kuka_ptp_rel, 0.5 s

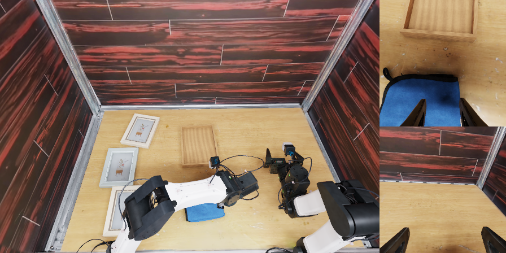R joints 4 93 14 72 10 -4, 380 -304 120, 99 -10 -12, -9 -99 9, 90. L joints -66 116 87 -54 -36 -73, 258 -21 75, 58 15 -80, 18 -98 -6, 41. Camera -107 69 882, 63 0 -77, -1 -100 0

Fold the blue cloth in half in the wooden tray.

L: PTP_REL {A1 -2.02, A2 6.39, A3 9.63, A4 -5.86, A5 2.70, A6 -2.60}
L: GRIP(40.1)
